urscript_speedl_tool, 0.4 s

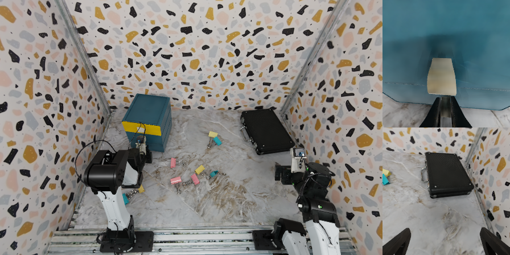R 417 664 385, 13 46 88, 99 -16 -5, 89. L -219 821 568, 6 33 94, 100 1 -7, 12. Camera 874, 2 75 66, 100 -3 0

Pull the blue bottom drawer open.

speedl(in_tool([0.000, 0.000, 0.000, 0.00, 0.00, 0.00]), a=5) # right
rq_move(0) # right
speedl(in_tool([0.000, 0.000, 0.000, 0.01, 0.00, 0.01]), a=5) # left
rq_move(255) # left
